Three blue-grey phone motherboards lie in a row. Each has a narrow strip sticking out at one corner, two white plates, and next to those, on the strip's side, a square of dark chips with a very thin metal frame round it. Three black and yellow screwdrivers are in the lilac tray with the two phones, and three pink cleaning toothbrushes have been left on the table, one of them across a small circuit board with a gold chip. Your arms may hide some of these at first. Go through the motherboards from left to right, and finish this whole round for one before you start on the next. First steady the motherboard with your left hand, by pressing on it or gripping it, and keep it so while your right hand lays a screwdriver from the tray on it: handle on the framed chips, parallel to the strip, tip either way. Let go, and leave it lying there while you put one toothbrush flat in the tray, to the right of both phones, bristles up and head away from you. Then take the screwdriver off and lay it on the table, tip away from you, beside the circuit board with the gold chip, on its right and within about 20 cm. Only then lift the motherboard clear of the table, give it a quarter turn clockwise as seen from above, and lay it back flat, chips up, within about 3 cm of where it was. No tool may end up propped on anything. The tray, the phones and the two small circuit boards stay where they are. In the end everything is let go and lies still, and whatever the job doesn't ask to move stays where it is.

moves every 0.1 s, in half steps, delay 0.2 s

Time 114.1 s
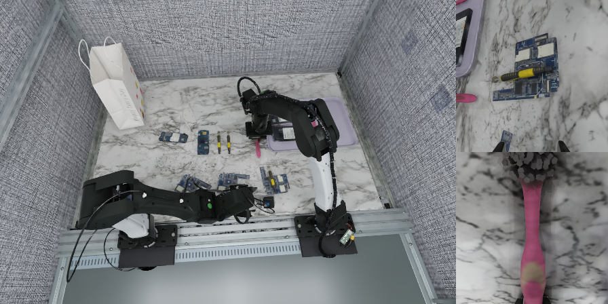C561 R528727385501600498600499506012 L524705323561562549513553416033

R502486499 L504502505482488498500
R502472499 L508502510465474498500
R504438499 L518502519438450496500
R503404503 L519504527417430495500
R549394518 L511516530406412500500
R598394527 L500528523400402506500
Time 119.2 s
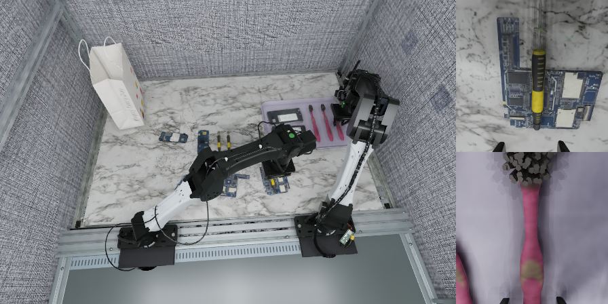C561 R617725405501600498600499506030 L537714340498600499599502517033

R499434496 L507574512501500497500
R498402494 L496560506
R496380489 L490548502499500503500
R496386484 L485536499498500505500
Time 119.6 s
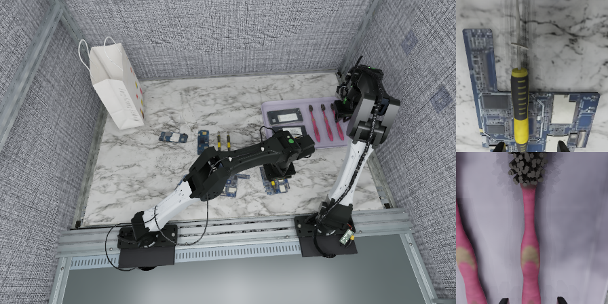C561 R618718406501600499600499506031 L539723342501600501598499517033

R494406479494502500500 L485520499498500505500
R490452469488502502500 L485516499
R492486469486502503500 L485516499498500505500
R494508474486500503500 L485514499
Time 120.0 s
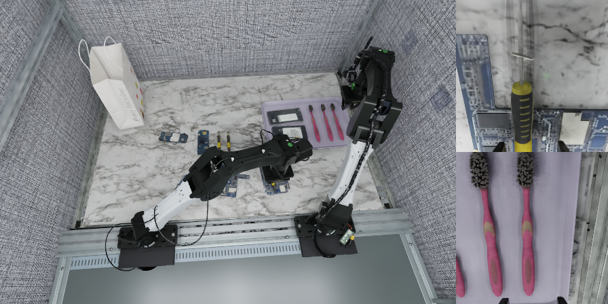C561 R618700408502600504600497506031 L539727341501600500598499517033

R496512484490500502500 L485512499
R498510490494502500500 L485510499
R500510494 L487506501
R500510496 L490504502
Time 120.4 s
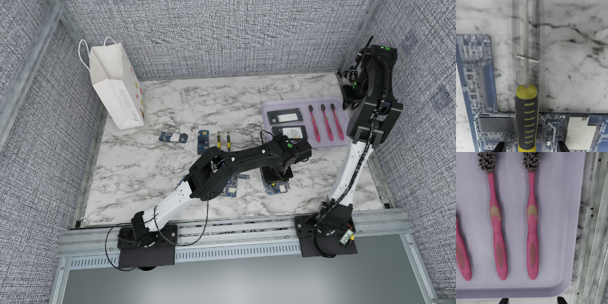C561 R617698406501600500600499506031 L538729341500600500598500517033

R500510496 L492502501
R500510496 L492502501
R500510496 L492502501
R501508497 L492502501
R502506499 L492502501
L492502501
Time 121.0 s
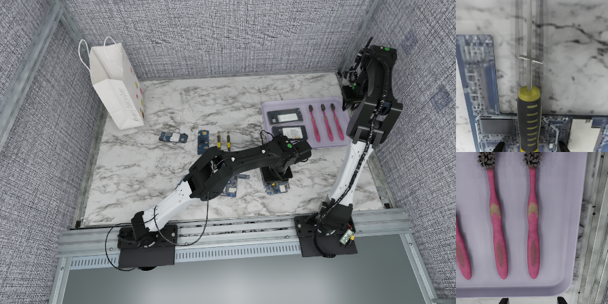C561 R617699405501600498600499505031 L538729341499600500598501517033

L492502501
L492502501
L492502501
L492502501
L492502501
L492502501
L492502501499500503467
L492502501499500503467
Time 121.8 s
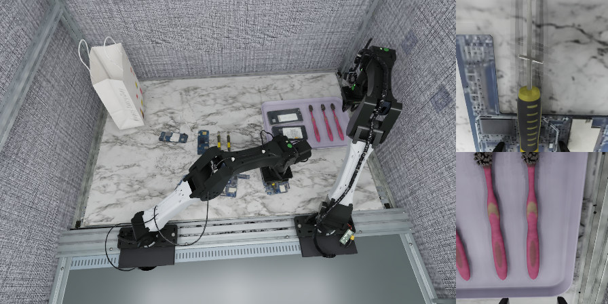C561 R617700405501600497600499505031 L538729341499600500598501517033

L494502500499500503486
L496502500499500503492
L496502500499500503492
L496502500499500503492
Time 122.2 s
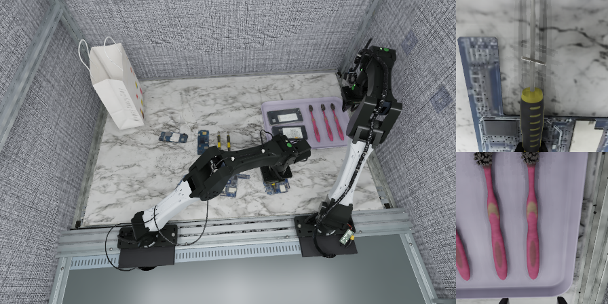C561 R617700405501600497600499505031 L537729341499600500598501517009

L496488500
L496474500
L489442506
L493412515
L466418558503506497492
L433440594501510497492
L401464623500520500492
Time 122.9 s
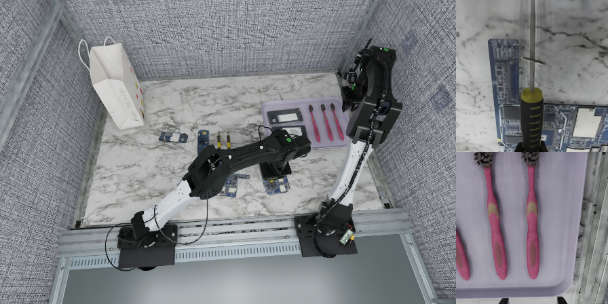C561 R617700405501600497600499505031 L535723343498600499598503518009

L394462637501528497492
L407454638505536492492
L419450631507540489492
L449468618513530484492
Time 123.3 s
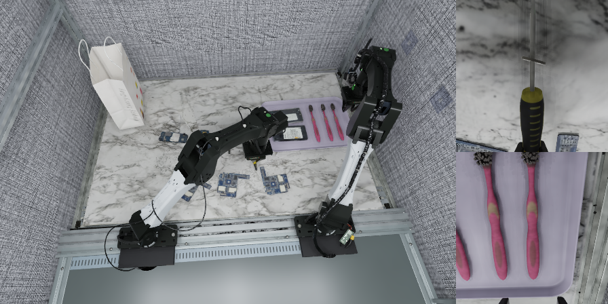C561 R617700405501600497600499505031 L517723364493600495599507514009

L472496611517516483492
L491536567511506489492
L510552537508502493492
L517550511505502496492
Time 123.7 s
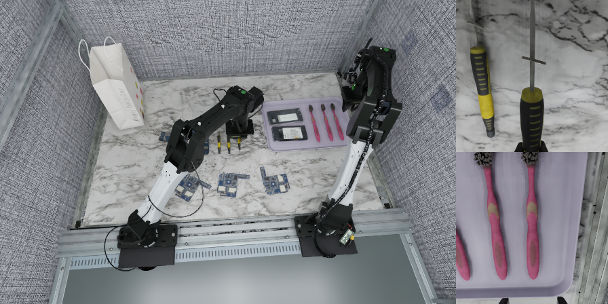C561 R617700405501600497600499505031 L505720383499600499600501506009

L517542500504502499492
L518526497503502497492
L516516498502502499492
L519508499
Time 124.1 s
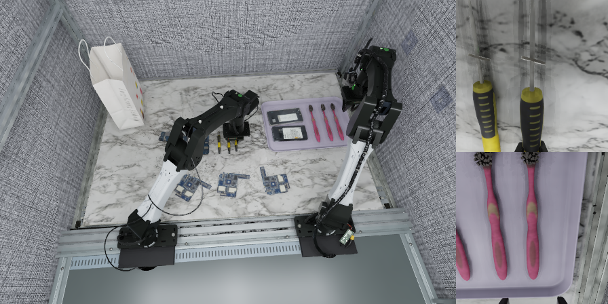C561 R617700405501600498600499505031 L502727384498600498600503507008

L520504503
L520500503505502496492
L520498503505502496492
L520496503505502496492
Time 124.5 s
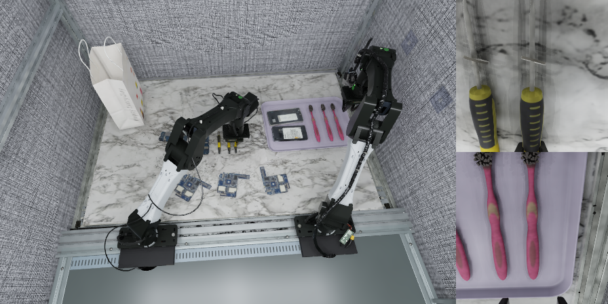C561 R617700405501600498600499505031 L502729384497600497600504507008

L520496503505502496492
L520496503505502496492
L519496504
L512496504
L507496506
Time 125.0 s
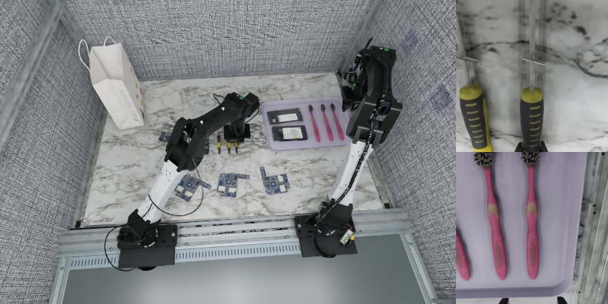C561 R617700405501600498600499505031 L503729384497600498600503506008

L502500506
L500500504
hold
hold
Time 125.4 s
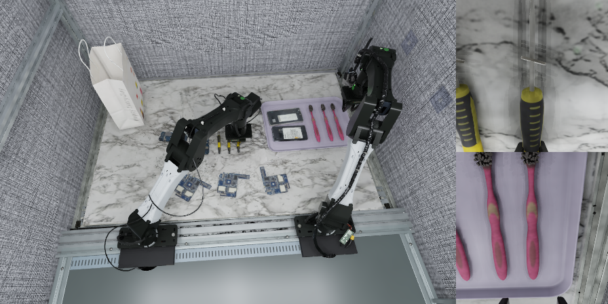C561 R617700405501600498600499505031 L505729384499600499600502505008

hold
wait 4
L499500498500500500519
L499500498500500500519
L499488498500500500515
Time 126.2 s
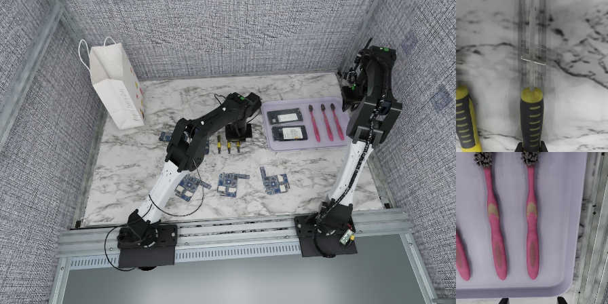C561 R617700405501600498600499505031 L505729384499600499600501505010

L497476499
L499448496
L499422498
L518410469500526500500
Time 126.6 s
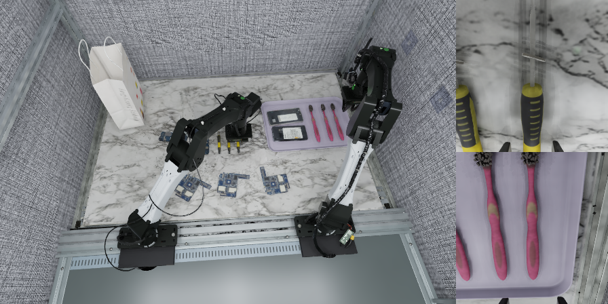C561 R617700405501600498600499505031 L505728384499600499600501505026

L532412439497554503500
L550444400494586507540
L570456381497610503540
L576466379500620500540
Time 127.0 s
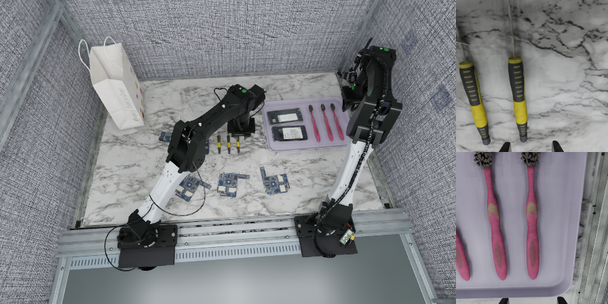C561 R617700405501600498600499505031 L508718384500600501600500499026

L574458386503624497527
L577448400505624490517
L579446404506626487500
L581454403507620489500
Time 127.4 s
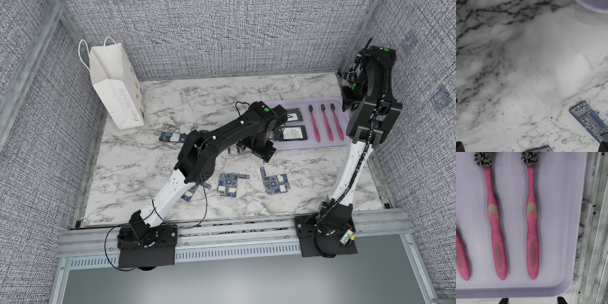C561 R617700405501600498600499505031 L523718362495600497580502440089

L584460402506614487500
L570474420505584490500
L547502439502556495500
L520516469501530502500
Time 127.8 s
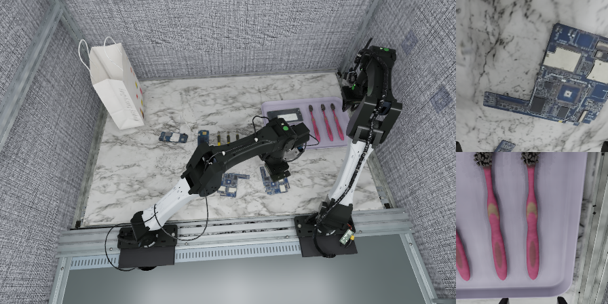C561 R617700405501600498600499505031 L538714345501600501535501406091

L503516492499516503500
L499508503501508502500
L501498504499506498500
L501496504501506497500
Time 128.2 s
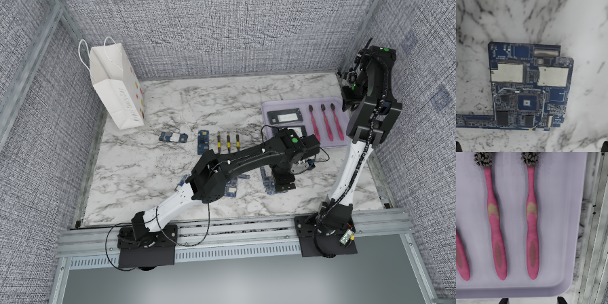C561 R617700405501600498600499505031 L542715338501600501519501402091

L503496503501506497500
L501498504
hold
hold
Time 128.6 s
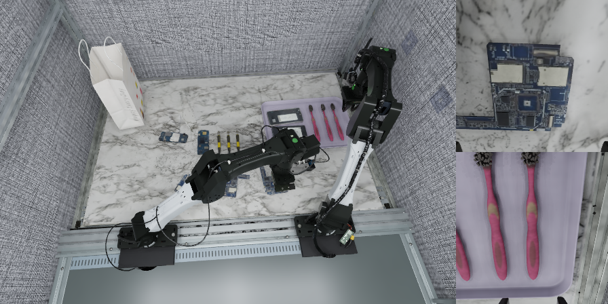C561 R617700405501600498600499505031 L542716338501600501517501401091

L498496501
L498494501
L498494501
L498494501
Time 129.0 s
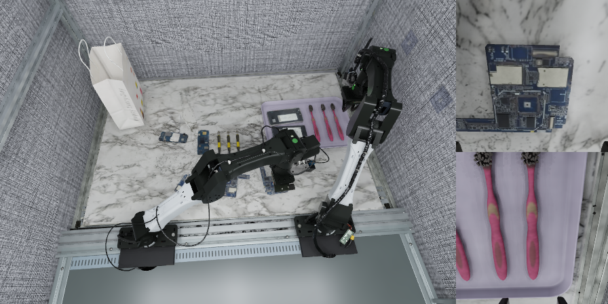C561 R617700405501600498600499505031 L542716338500600501516501401091

L501492502
L503488503
L503488503
L503488503
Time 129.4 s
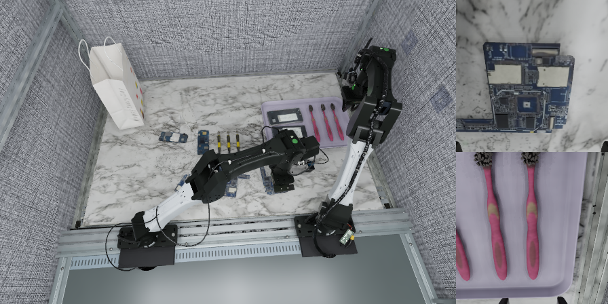C561 R617700405501600498600499505031 L542717338500600501516501401091

L505488502
L505488502
L505488502
L504490500
L500494500
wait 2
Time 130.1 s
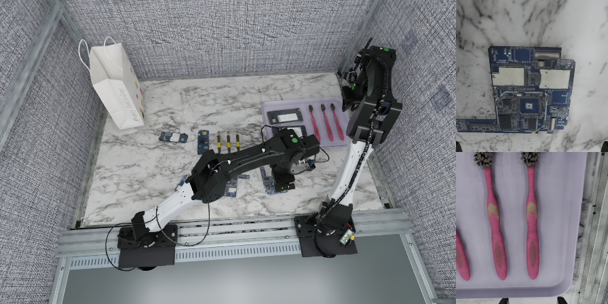C561 R617700405501600498600499505031 L543716339501600501516501401091

hold
hold
hold
L497506499
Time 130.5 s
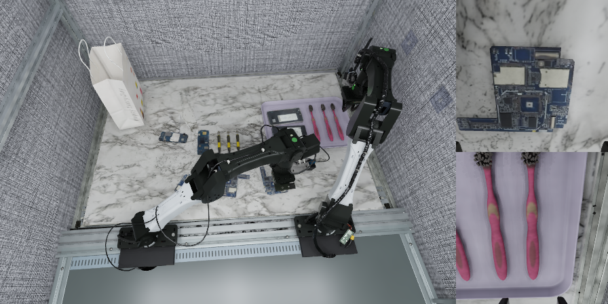C561 R617700405501600498600499505031 L543715339502600502516501401091

L497506499
L510530503
L521554505501500497500
L521570505
L514586503498500501500
L506578500498500505500
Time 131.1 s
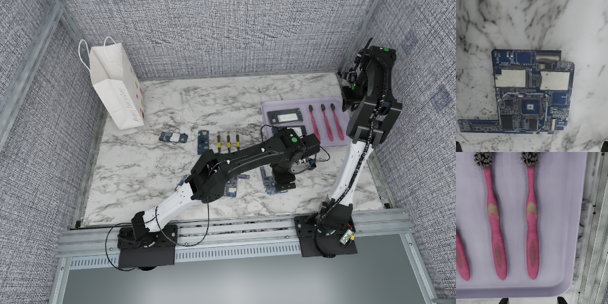C561 R617700405501600498600499505031 L544716339503600502516502401091

L503568497
L497564497497500508500
L491564493495500510500
L493548494497500508500
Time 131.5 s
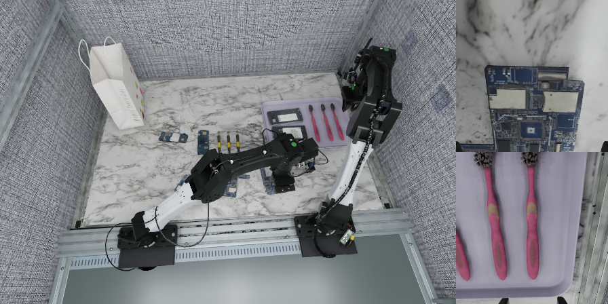C561 R617700405501600498600499505031 L544723339503600502516502401091

L491552493495500510500
L489550493495500510500
L492544495497500508500
L493544494497500508500
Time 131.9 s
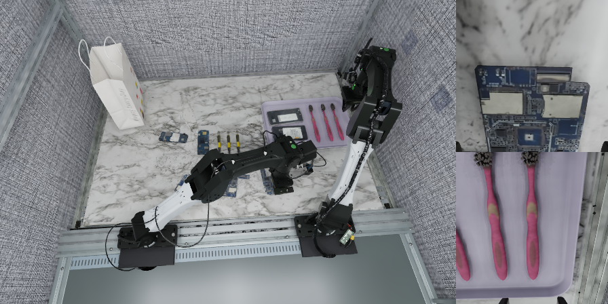C561 R617700405501600498600499505031 L543725339502600502516502401091

L493542494497500508500
L496536495497500508500
L496536495497500508500
L496534495497500508500
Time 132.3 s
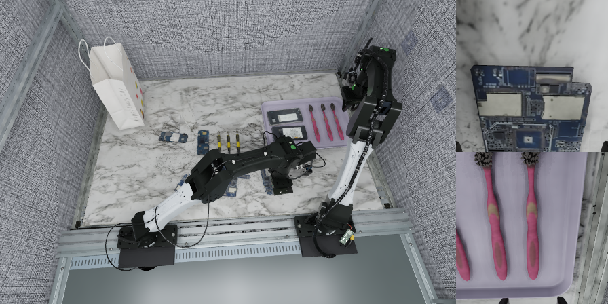C561 R617700405501600498600499505031 L543726339502600502516501401091

L499528496
L502512499
L502504499
L502504499
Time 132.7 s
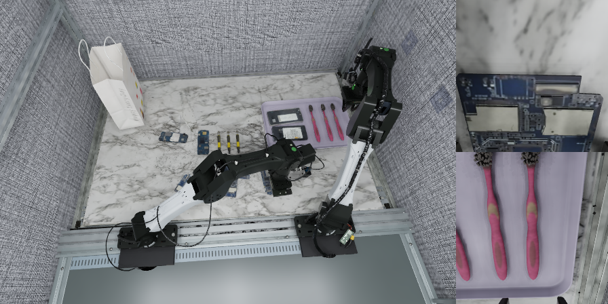C561 R617700405501600498600499505031 L542730338499600501516501401091

L500504500
L499504498
L499504498
L497504499
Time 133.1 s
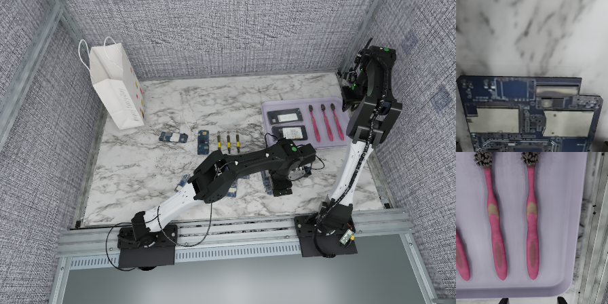C561 R617700405501600498600499505031 L543730339499600501516501401091

L497504499
L499504498
L497504499
L497504499
L499504498
L497504499500500500472
L497504499500500500472
L497504497499500503484
L497504497499500503490
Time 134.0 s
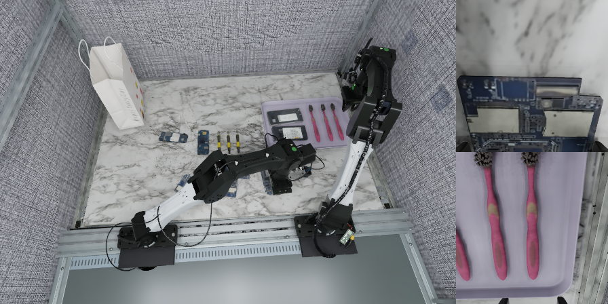C561 R617700405501600498600499505031 L543730339499600501516501401076

L497504497501500502490
L499504498500500500490
L497490499
L496478500
L496450500501510502490
L498422501500518500490
L493422503500554500490
L482436503500588500490
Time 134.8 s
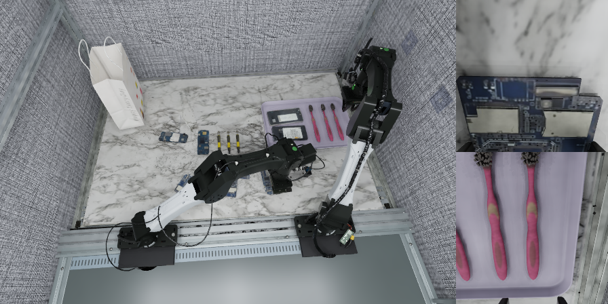C561 R617700405501600498600499505031 L543728339498600500515501401074

L472460504499614503490
L471462509500628500490
L479450519500646496490
L487440522500662489490
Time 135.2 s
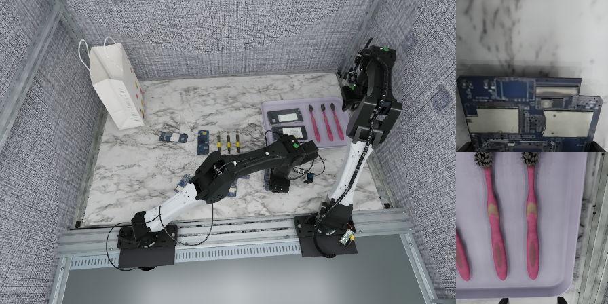C561 R617700405501600498600499505031 L542726338496600499478498402074

L500430528502668484490
L503430531502668484490
L511442530506632483490
L516456530507596480490
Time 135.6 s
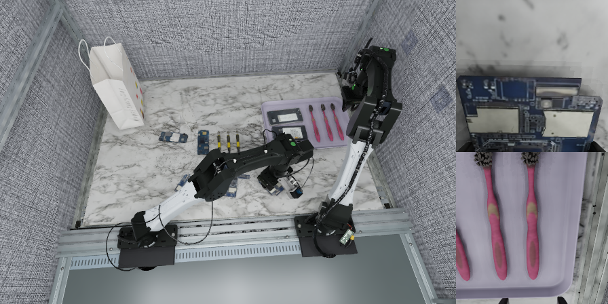C561 R617700405501600498600499505031 L539728338494600498419494442074

L516472524508552482490
L508484516505522485490
L505484509504510488490
L501490504502506493490
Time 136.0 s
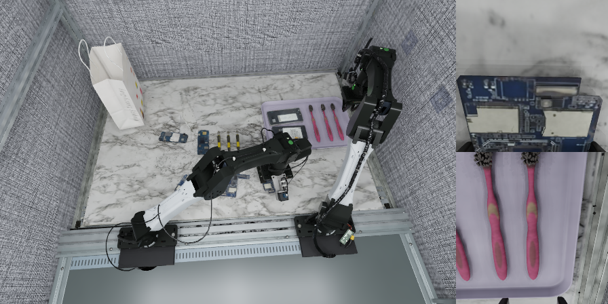C561 R617700405501600498600499505031 L539729341497600499402497481074

L496492501499504496490
L491496499
L491494499
L491494499
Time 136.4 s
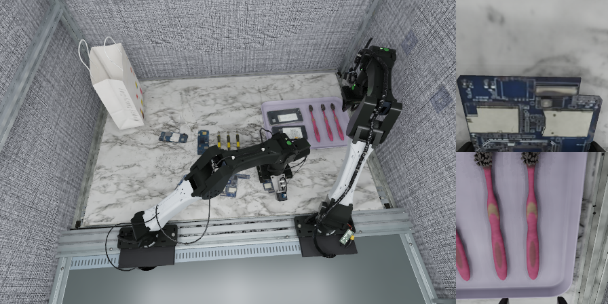C561 R617700405501600498600499505031 L539730341500600500402500482074

L492494501
L491494499
L493494498
L491494499
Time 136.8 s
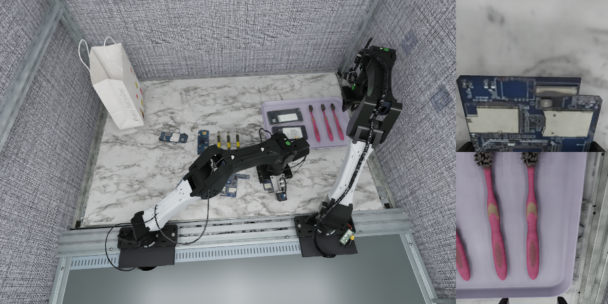C561 R617700405501600498600499505031 L539730341501600500402501482074

L492494501
L491494499
L491494499499504503519
L491492499499504503519
L494482500499504503514
L496472500
L496450500
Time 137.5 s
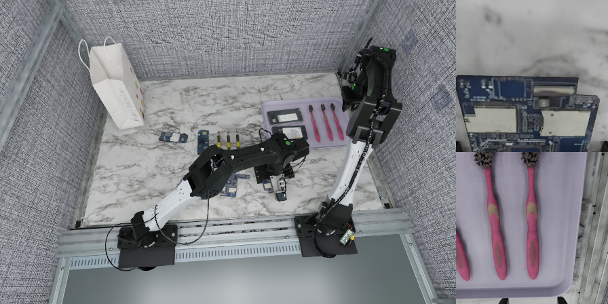C561 R617700405501600498600499505031 L539730341500600500402500482091

L496428501
L496396501500504496500
L493378498502504495500
L488386496502504493500
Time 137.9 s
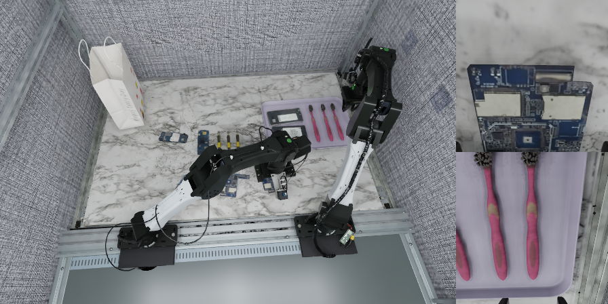C561 R617700405501600498600499505031 L540725341501600501402501483091

L485392495503502490500
L485420493503502492500
L488426496503502492500
L493432498503502490500
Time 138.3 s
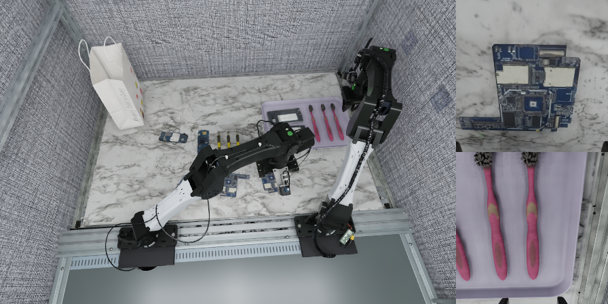C561 R617700405501600498600499505031 L540716341502600501401502483091

L496438500503502490500
L496440501503502490500
L498440501503502490500
L498444501503502490500
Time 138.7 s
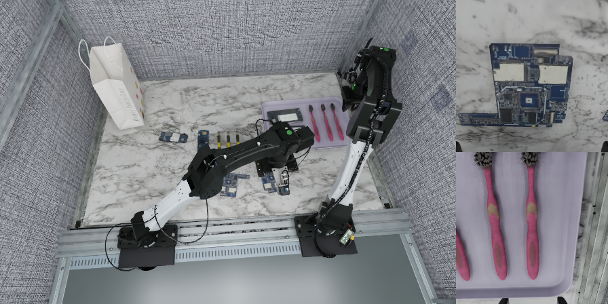C561 R617700405501600498600499505031 L539714341502600501401502483091

L501456502503502492500
L503474501502502495500
L503494501
L500508500
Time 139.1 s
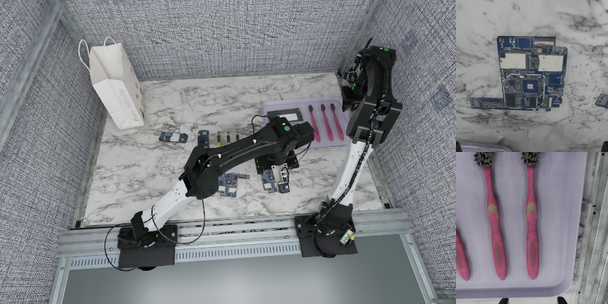C561 R617700405501600498600499505031 L539707341506600503401506484091

L500510500
L502510499
L502510499
L502510499
L502510499
L502508499
L502508499
L502508499
L502508499
L500508500
L500508500
L500508500
L500508500
L500508500
L500508500
L499506498
L499504498
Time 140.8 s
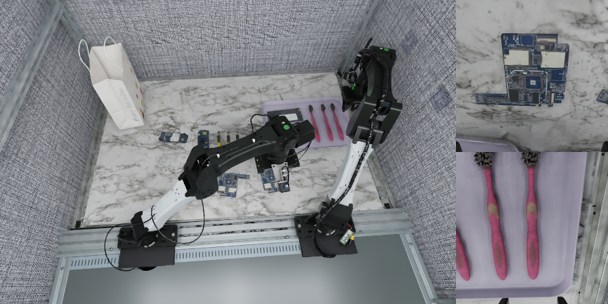C561 R617700405501600498600499505031 L539706341506600503401507485091

hold
hold
hold
hold
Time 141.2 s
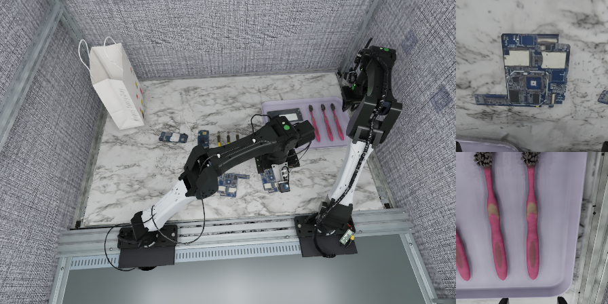C561 R617700405501600498600499505031 L539706341506600503401507485091

hold
hold
hold
hold
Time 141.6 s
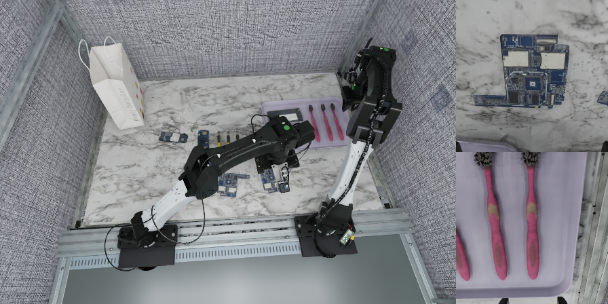C561 R617700405501600498600499505031 L539706341506600503401506485091

done
